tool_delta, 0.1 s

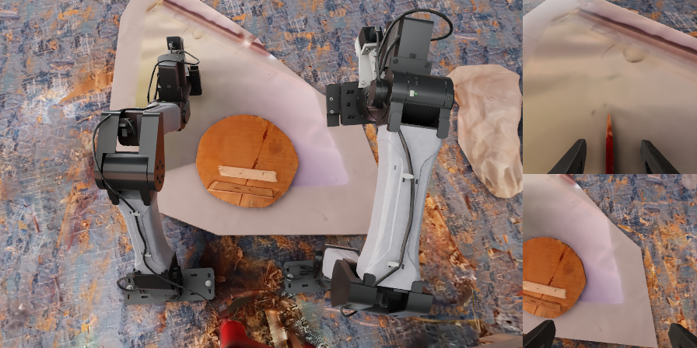R 168 611 332, -4 89 46, 100 0 8, 92. L -211 881 581, -5 56 83, 100 0 5, 46. Camera 913, -1 95 31, 100 1 0

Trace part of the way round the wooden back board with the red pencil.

L501502504500503500499
